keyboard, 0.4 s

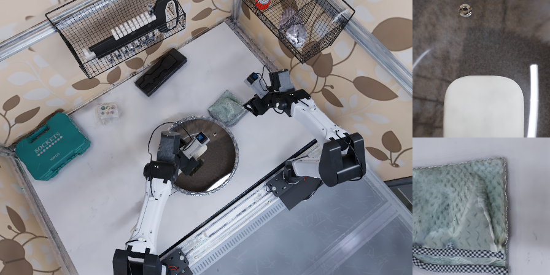R 179 934 431, -49 81 33, 70 14 70, 65. L -43 897 209, 43 82 37, 67 -1 -74, 73. Camera 1041, 0 96 29, 100 0 0

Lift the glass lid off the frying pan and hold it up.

L> f1 x61
